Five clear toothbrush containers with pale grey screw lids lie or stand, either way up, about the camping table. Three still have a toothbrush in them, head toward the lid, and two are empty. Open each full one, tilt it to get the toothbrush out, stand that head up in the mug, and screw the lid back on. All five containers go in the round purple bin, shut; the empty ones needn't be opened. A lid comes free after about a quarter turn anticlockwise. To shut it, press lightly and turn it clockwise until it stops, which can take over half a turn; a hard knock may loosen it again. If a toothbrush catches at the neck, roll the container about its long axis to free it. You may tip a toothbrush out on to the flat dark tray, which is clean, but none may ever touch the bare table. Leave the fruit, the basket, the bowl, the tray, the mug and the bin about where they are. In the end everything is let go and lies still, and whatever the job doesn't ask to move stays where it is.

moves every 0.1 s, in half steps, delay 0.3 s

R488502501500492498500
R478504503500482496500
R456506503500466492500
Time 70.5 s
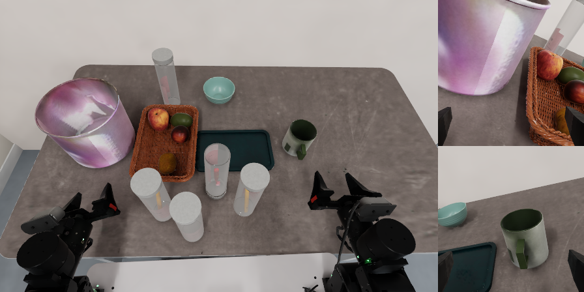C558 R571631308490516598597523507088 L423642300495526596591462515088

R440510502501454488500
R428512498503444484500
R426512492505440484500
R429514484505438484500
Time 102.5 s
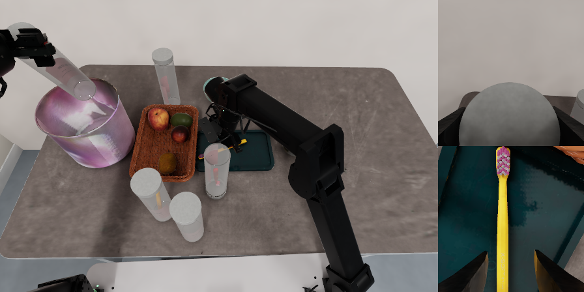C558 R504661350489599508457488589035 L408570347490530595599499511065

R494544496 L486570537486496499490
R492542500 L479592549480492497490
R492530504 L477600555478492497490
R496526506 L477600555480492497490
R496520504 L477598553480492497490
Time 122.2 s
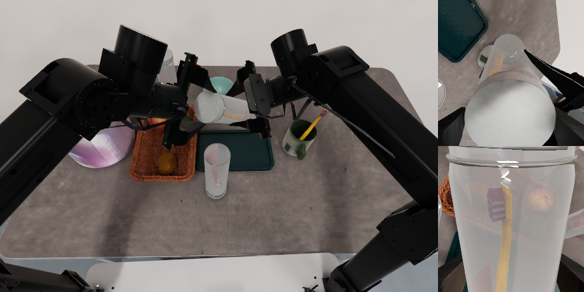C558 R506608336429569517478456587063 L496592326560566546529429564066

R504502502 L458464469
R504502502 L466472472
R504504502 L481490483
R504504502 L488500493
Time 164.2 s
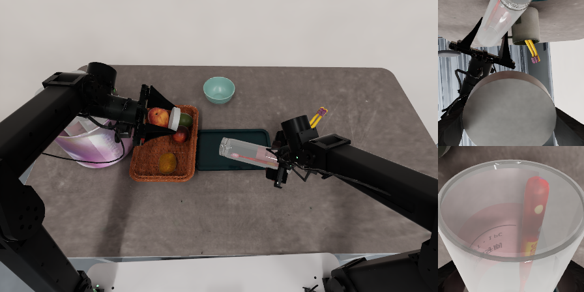C558 R540655334480589541476536410061 L474617337593537505497494600066

R506492494496502472490
R508494496497502478490
R508494494499500482490
R512498495499500488490
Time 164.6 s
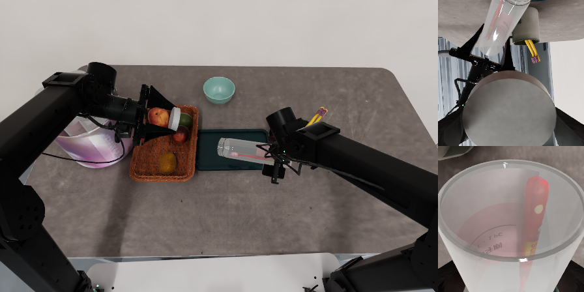C558 R539652334494592540483538409061 L474617337593537505497494600066

R512502495498502492490
R516502495498502494490
R522500495500502492490
R531498492500502492490
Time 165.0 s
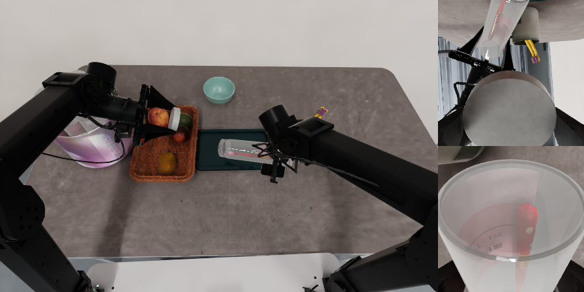C558 R539651334499592539485539409061 L474617337593537505497494600066

R537496490503502490490
R547496489503502488490
R551496489503502488490
R555494489503502488490
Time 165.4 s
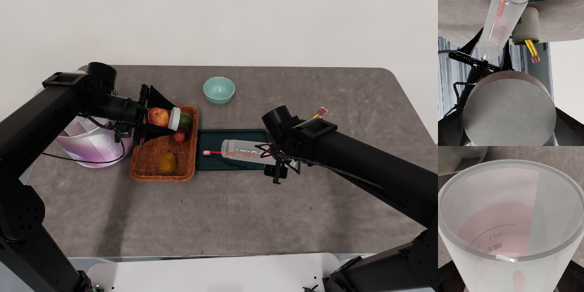C558 R543650333501592540484540410061 L474617337593537505497494600066

R555494489505502488490
R555494489505502488490
R553492489505502488490
R532480496501500476490
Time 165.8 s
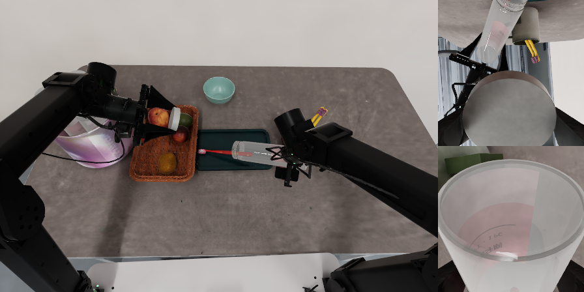C558 R552649331506591541484542411061 L474617337593537505497494600066

R514470503498500464490
R504466504497500456490
R508468498495504456490
R510468497497504456490
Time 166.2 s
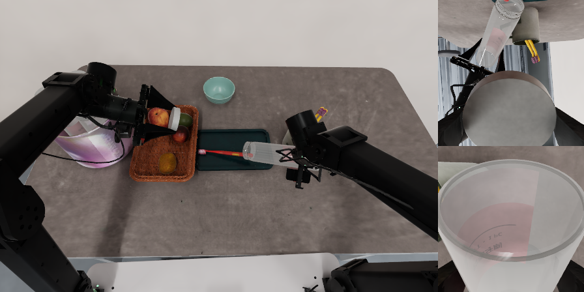C558 R556646331516589543488545412061 L474617337593537505497494600066

R510468499496504458490
R510472499496504464490
R512474497496504468490
R514480495498502472490
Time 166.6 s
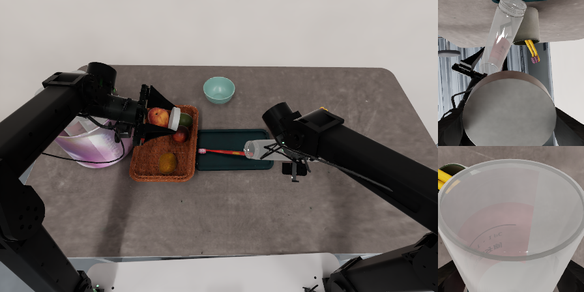C558 R555640332536583542498545411061 L474617337593537505497494600066

R512484495497500476490
R510490495499500484490
R510494495499500490490
R510496495498500492490
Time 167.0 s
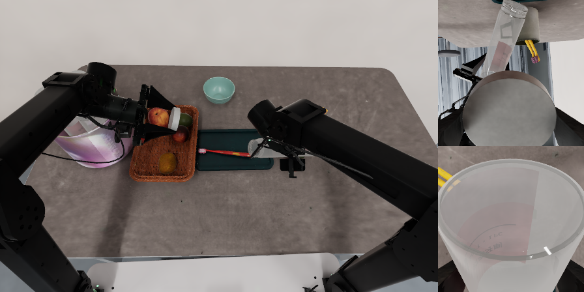C558 R555636333548578540503544410061 L474617337593537505497494600066

R510496495498500492490
R510496497498500492490
R510496497498500492490
R506498496498500494490
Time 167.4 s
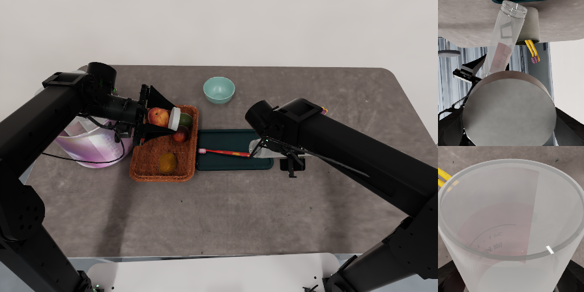C558 R555636333549578540503544410061 L474617337593537505497494600066

R504500498
hold
hold
hold
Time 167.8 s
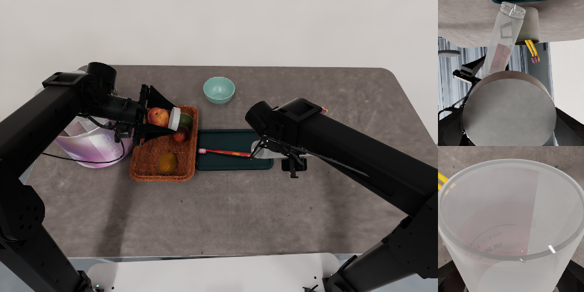C558 R556636332551576540505544410061 L474617337593537505497494600066

R504478500
R506458500
R502442500502496508490
R498438500499494516490
R476464507498488534490
